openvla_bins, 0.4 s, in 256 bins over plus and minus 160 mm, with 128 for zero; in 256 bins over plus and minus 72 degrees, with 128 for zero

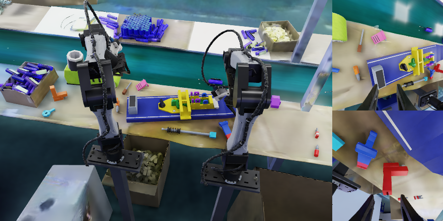R 293 5 1165, 26 79 56, 62 -58 53, 44. L -168 -152 1195, 44 34 83, 90 -21 -39, 31. Camera 970, 0 -67 -74

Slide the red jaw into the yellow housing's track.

128 128 128 128 128 128 120 128 128 128 128 128 128 87
